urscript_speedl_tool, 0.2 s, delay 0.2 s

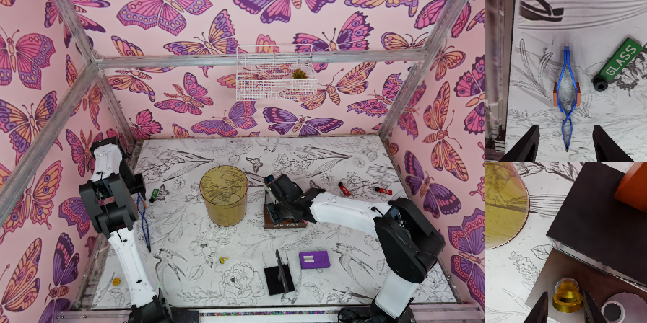R 99 814 450, -23 87 44, 88 0 47, 33. L -402 823 502, 7 99 -16, 93 0 38, 54. Camera 887, -1 77 64, 100 2 0

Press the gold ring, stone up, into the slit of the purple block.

speedl(in_tool([0.000, 0.000, 0.000, 0.00, 0.00, 0.00]), a=5) # right
rq_move(199) # right
speedl(in_tool([0.000, 0.000, 0.000, 0.00, 0.00, 0.00]), a=5) # left
rq_move(106) # left
